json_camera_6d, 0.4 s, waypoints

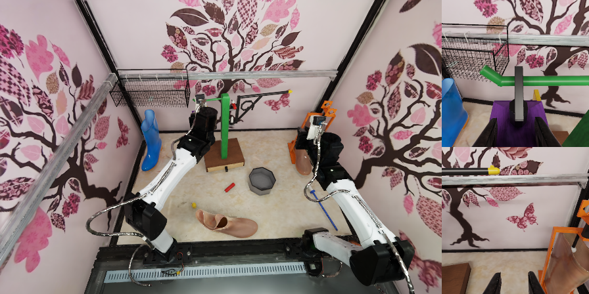R 348 -76 753, -2 -69 72, 100 -1 1, 24. L -86 -144 750, -20 -63 75, 98 -15 14, 40. Camera 911, 0 -64 -77
{"right": {"position": [0.348, -0.076, 0.753], "rotation": [0.002, -0.719, -0.695, 1.000, -0.010, 0.013], "gripper": 0.024}, "left": {"position": [-0.086, -0.144, 0.750], "rotation": [-0.026, -0.762, -0.648, 0.978, -0.152, 0.140], "gripper": 0.040}}

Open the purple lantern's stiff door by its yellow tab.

{"right": {"position": [0.348, -0.075, 0.753], "rotation": [0.003, -0.719, -0.695, 1.000, -0.010, 0.013], "gripper": 0.024}, "left": {"position": [-0.088, -0.160, 0.760], "rotation": [-0.024, -0.744, -0.667, 0.980, -0.149, 0.131], "gripper": 0.041}}
